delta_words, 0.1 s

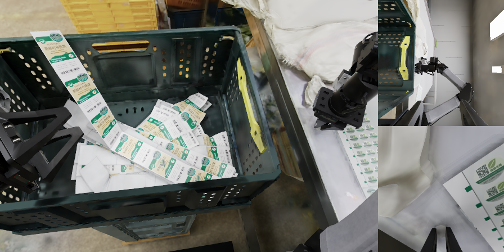R 367 575 288, 1 100 -2, 90 -2 -44, 13. L -140 330 152, 78 1 63, 0 -100 2, 49. Camera 588, 6 90 43, 100 -7 0

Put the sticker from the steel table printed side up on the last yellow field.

R left 8 up 30 near 6 tipleft 2 close 13 L right 0 tipaway 0 open 2
